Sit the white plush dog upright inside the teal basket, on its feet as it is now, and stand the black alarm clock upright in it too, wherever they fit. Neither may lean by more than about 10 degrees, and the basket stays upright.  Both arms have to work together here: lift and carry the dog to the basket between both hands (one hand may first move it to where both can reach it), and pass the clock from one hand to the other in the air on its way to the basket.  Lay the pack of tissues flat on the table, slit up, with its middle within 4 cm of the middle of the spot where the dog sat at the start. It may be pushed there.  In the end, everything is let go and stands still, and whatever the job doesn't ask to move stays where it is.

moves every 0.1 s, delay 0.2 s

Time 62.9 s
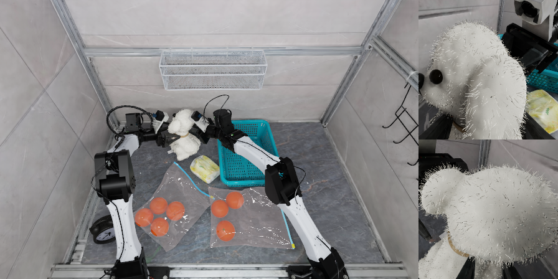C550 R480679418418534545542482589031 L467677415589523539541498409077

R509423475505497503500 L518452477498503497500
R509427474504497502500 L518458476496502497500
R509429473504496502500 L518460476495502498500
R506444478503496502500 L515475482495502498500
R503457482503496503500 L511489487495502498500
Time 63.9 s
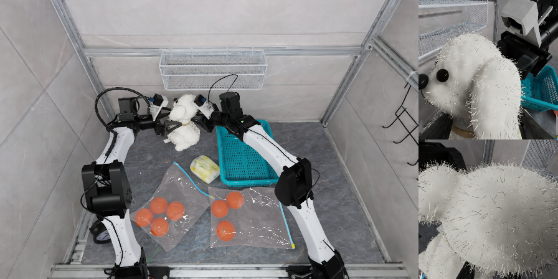C550 R484657412417534545541482589031 L472655407589521541542500409077

R498475491505497504500 L506503496497503499500
R497483494504497503500 L505502497498502499500
R496493498503498502500 L504500499
R496504501 L502499500
R497508502
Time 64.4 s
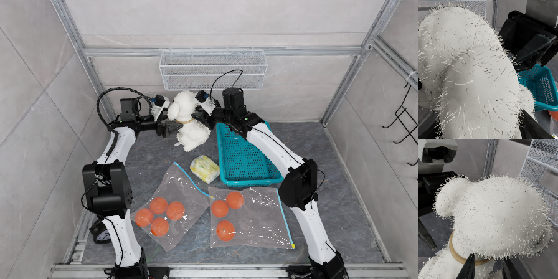C550 R485648409415529544539479590031 L473656406589523539540496409077

R497509502
R498509502
R499509502
R499510502
R499510502
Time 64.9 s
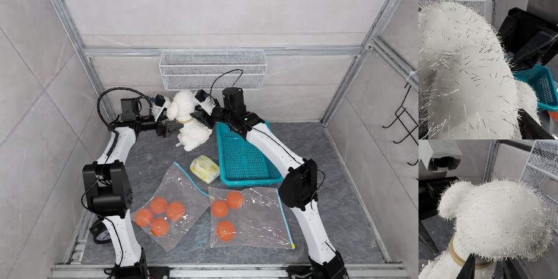C550 R485647409415528544539478589031 L473656406590522538540496408077

R499510502
R499510502
R499510502
R499510502
R503507501 L503501502
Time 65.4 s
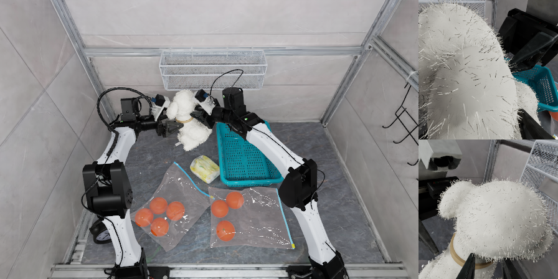C550 R484647409415528544539478589031 L473655406590522539540497408077

R506505500 L507500505
R512504499 L512500505500501500492
R517504500 L518500504500501500492
R524500499 L524496503501501500491
R528490498 L530491501503501500495
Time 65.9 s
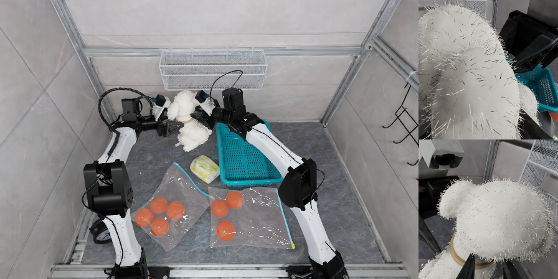C550 R486652410415531544539480590031 L475658408589523539541494409070

R531483495 L534489499504502500500
R531479495503499502500 L535489498504501500500
R531477494504499503500 L535488498504501500500
R530476494504498503500 L535487499504500500500
R531475494505498503500 L535486499504500500500
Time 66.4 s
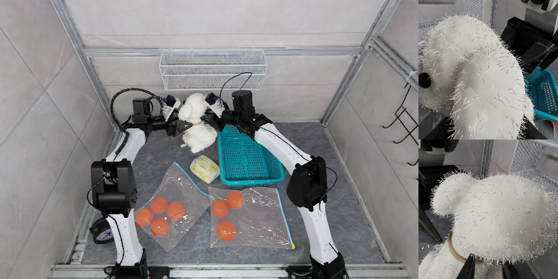C550 R497654411417534544540482590031 L485659408590523538540494408067

R530474494505498503500 L535485499504500500500
R531476494505499503500 L535487498503500500500
R530476494505499503500 L535488498
R531477494505499503500 L535489499
R531477494506499503500 L535489499503500500500
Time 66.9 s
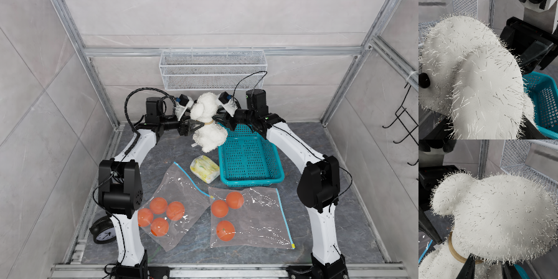C550 R509653411416533543540483590031 L497658408590523538540494409067

R531477494506499502500 L536489500503500500500
R532477495506499502500 L536490501503500500500
R532476496506499502500 L536490502503500499500
R532477494505499502500 L537490502503501499500
R532477493505500502500 L537490501503501499500
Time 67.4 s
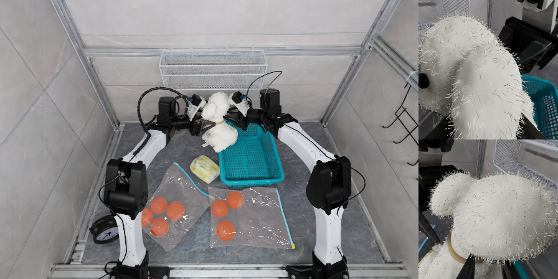C550 R520653412416532543539483590031 L507657408589523538540495409067

R532477492505499502500 L537490502
R531477491505499501500 L537490501
R531477491505499501500 L537490502
R529478490504499501500 L536491501
R527479489503499501500 L533492501
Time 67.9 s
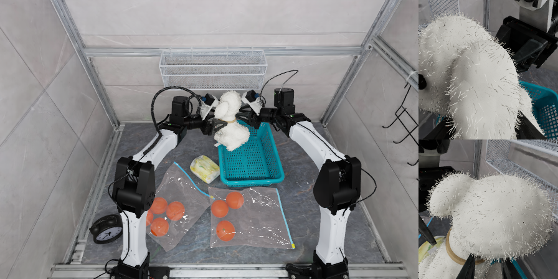C550 R533652413416531544540482590031 L520657409590523537539496408067

R521480489503498501500 L527492501
R517480488503498501500 L524492501
R514480488504498501500 L521492502
R512479487504498501500 L519491502
R511479487503498502500 L518491501
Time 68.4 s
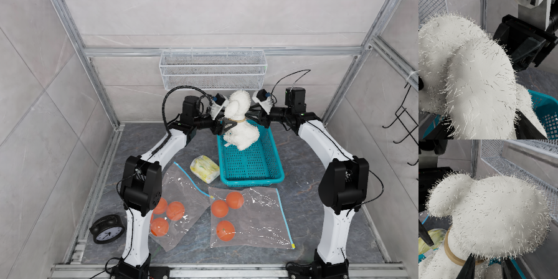C550 R540652414416531544540482590031 L527657409590523537539495408067

R510480487503498502500 L517492500
R510480487502498502500 L517493501
R510481487 L517493501
R508481487 L514493501
R504481486 L511493501
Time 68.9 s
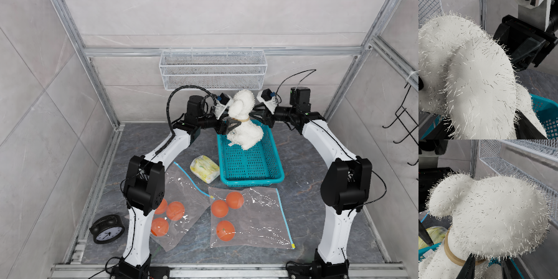C550 R544652414416531544540481590031 L531657409590523537539496408066

R502480486503499501500 L509493501
R501480486503499501500 L508493501
R501480487503499501500 L508493501
R501480487503499501500 L508493501
R500482489502498501500 L507494501
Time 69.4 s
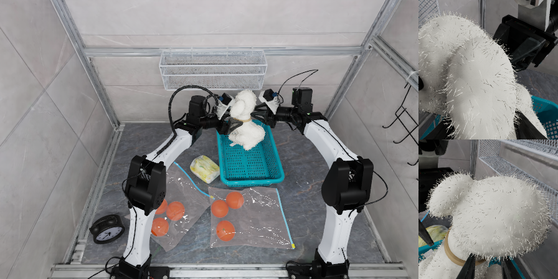C550 R545651413416531544540481590031 L532656409590523537538496408066

R499488491 L504498501
R498495495 L501502502
R498500497 L500503502
R498502499 L499501502
R498501499 L498499502
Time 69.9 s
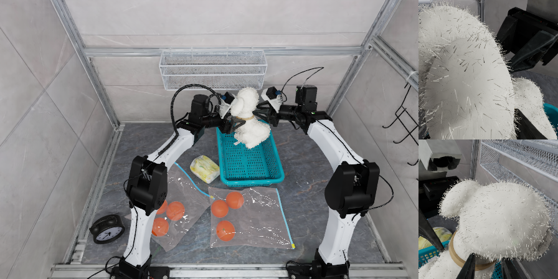C550 R546646411416529545540479589031 L535655409590522537539497408066

L498498502
L498498502
L498499502
L498499502
R500501502 L498499502
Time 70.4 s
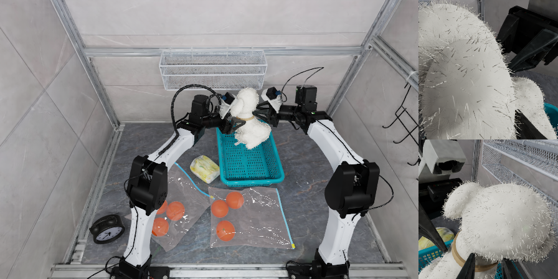C550 R545646410415529544539480590031 L535655409590522537539497408066

R500502502 L498499501
R500502502 L498500501
R500504502 L498500501
R500503502 L498501501
R500505502 L499503501
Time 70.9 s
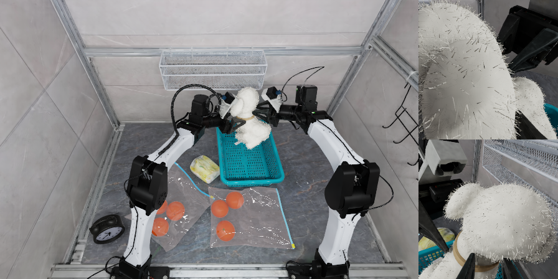C550 R545646410415529543539480590031 L535655409590522538539498408066

R499507501 L500506501
R499514502 L499512501
R499522502 L498519502
R498532503 L497528502
R498537503 L497532503
R499538504 L497533505
R499540505 L496533506
R499543506 L496534506501500502500
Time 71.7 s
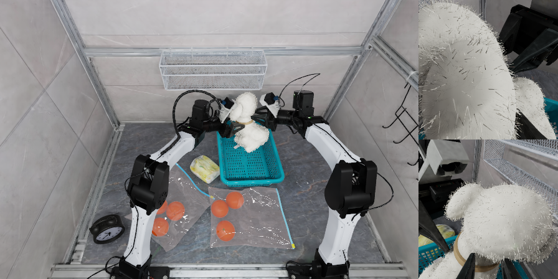C550 R545655410415529543539480590031 L535664409590523538540496408066

R500546507 L496534505500500504500
R500546507 L496534505499500508500
R501546506 L496535504498501510500
R502544505 L497533504498501512500
R502539505 L498529503498501511500
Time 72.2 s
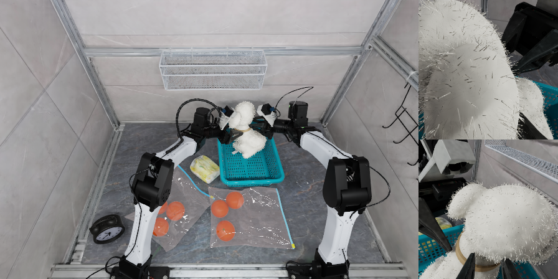C550 R545669411415529543538480590031 L534677411588529537540495409066

R503528504 L499519502499501508500
R503524502 L500516500499502507500
R504522501 L501515499499502507500
R504522501 L501515498499502507500
R504523501 L501516497499502506500
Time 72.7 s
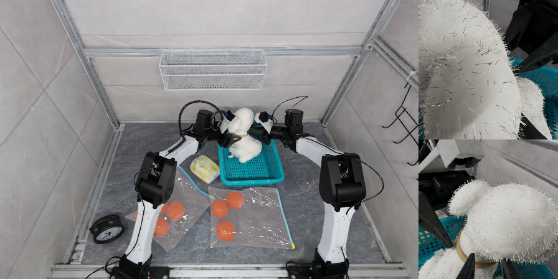C550 R544678413414529543538479590031 L533686413584540536541496409066

R505522500 L502516496499502505500
R505521500 L503515496499502504500
R505518500 L503512496499502504500
R505517500 L503511496500502503500
R505518500 L503512496500502502500
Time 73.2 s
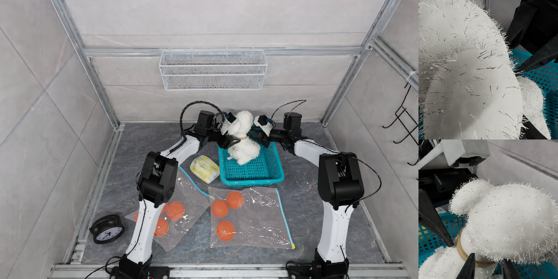C550 R544682413414529543538479590031 L533689413582544536542497409066

R505519500 L503513496
R505519499 L503512495500503502500
R505518499 L503512495500503501500
R506518499497502500500 L503512495499503501500
R506518499497502500500 L503512495499503501500
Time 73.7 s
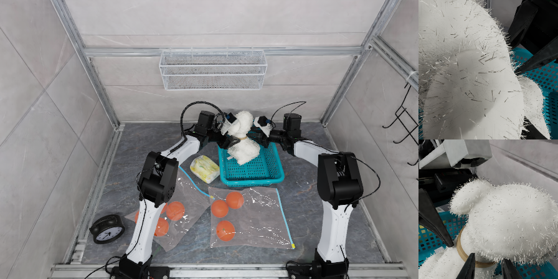C550 R544682413414527543538477590031 L533690413582544537542498409066

R506518499497502500500 L503511494499503501500
R505516499496502499500 L503510494
R504514500496502499500 L502509494
R504511500496502499500 L502508494
R504508501497502499500 L501507495
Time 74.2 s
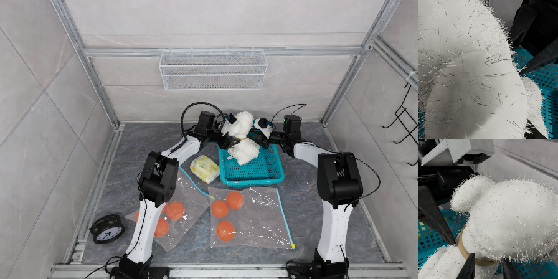C550 R545684412414527543538477590031 L534691413582544536541499409066

R503505501 L501505496
R502502501 L500503497
R501498502 L499500498
R501498502
R501497502
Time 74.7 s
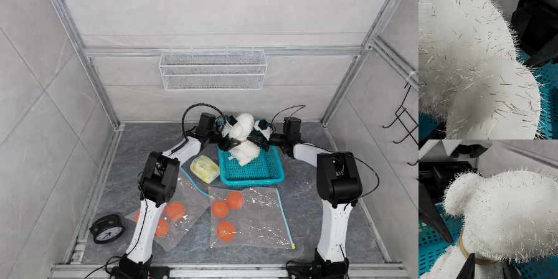C550 R545687412414529543538480590031 L534693412582545535540499408066

R501497502
R500497501
R500496501
R500496501
R500496501
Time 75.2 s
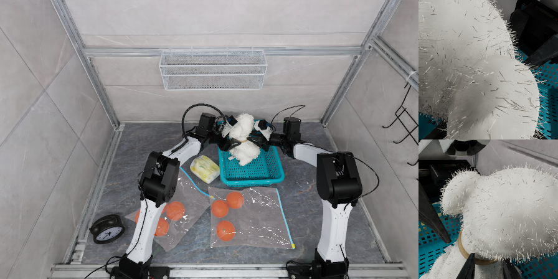C550 R546688412415529543539480590031 L534693412583545534539498408066

R500496501
R500496501501500500512 L499500500499499501518
R500496501501500500512 L499500500499499501518
R500496500501500500507 L498500501500499501510
R500496500 L497499503
R500496501 L497498504
R500496501 L497498504
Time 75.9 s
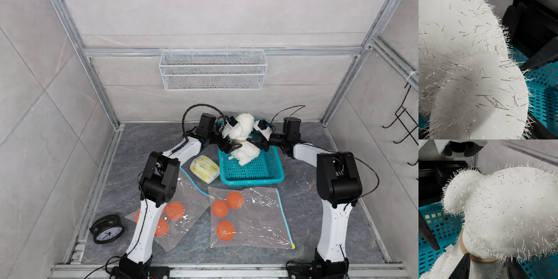C550 R546688412415530544539480590043 L535693411583545532538496408084

R509492496 L489493500
R518489491 L481487497
R526485486 L473482494
R531482482 L470471494503498499500
R535476481 L465463495504498498500
R534474479501498501500 L460457497506498498500
R534469476501497501500 L455451496507498498500
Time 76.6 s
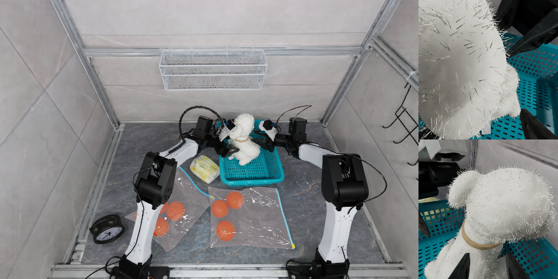C550 R555683409416530546541480589043 L527693405582549530538492408084

R535464473500496501500 L453449492507499498500
R524474477499496501500 L466459495507499498500
R513484483499496501500 L480471499506500499500
R503492490500496502500 L491483502505500499500
R500495492500497502500 L494489503504500500500
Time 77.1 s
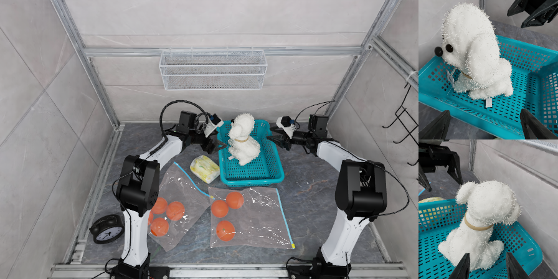C550 R565674404416530546541479589043 L515682402582547532539494408084

R500493494501497502500 L494488505505499499500
R501494495501497501500 L494487505505499499500
R501494495 L496487505505499499500
R501494497 L497487504505499499500
R501493499 L497488504504499499500
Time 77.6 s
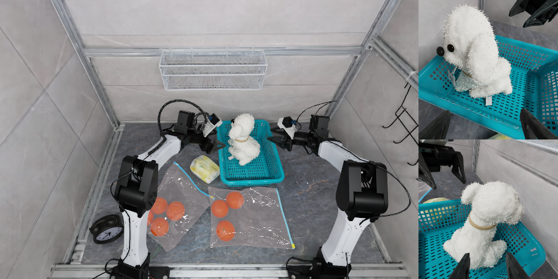C550 R565674402415530543539481590043 L515682402582547531538494408084

R501494501 L497490503503499499500
R501495502 L498495503
R502498502 L499500502
hold
hold
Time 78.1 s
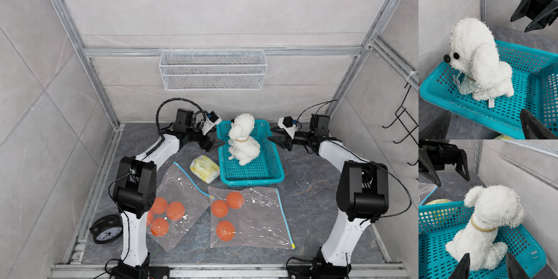C550 R564673402414529543538479590043 L514678403583545534539497408084

L500502500
L500502500
L500502500
L500502500
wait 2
L500502500
L495502498500505507479
L491502495501509513479
L487504492502514518484
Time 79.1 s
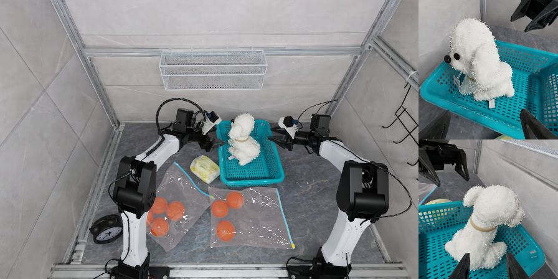C550 R565672402414529543538479590043 L514678402583546533538498408074

L484515488500516521494
L481537480496519523500
L480551475493520523500
L479560471492521521500
L480560471493520518500
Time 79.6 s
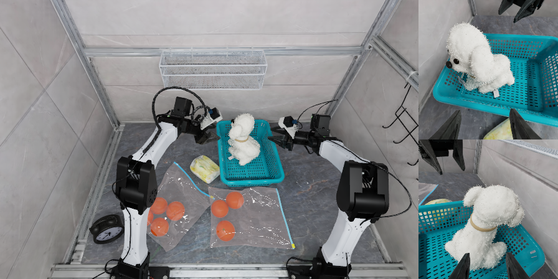C550 R565672402414529543538479590043 L509677400577561520517511402059

L483552474494518515500
L486544478495516512500
L489537482496513509500
L490532485496511507500
L491529487496509506500
